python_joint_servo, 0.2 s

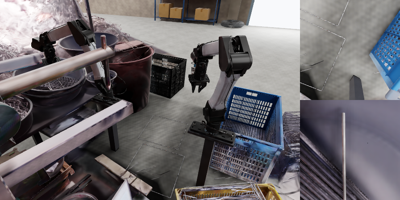R joints -81 105 87 -56 12 31, 28 -716 529, -16 -29 -94, -91 42 3, 38. L joints -143 74 53 -58 1 7, -197 164 507, -16 -10 -98, -50 87 -1, 31. Camera 744 374 1013, -75 -40 -52, -47 88 0
right.servo_j([-1.416, 1.838, 1.515, -0.975, 0.209, 0.546])
right.gripper.move(0.038)
left.servo_j([-2.493, 1.300, 0.921, -1.006, 0.017, 0.117])
left.gripper.move(0.031)

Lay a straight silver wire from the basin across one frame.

right.servo_j([-1.415, 1.823, 1.473, -0.911, 0.204, 0.540])
right.gripper.move(0.037)
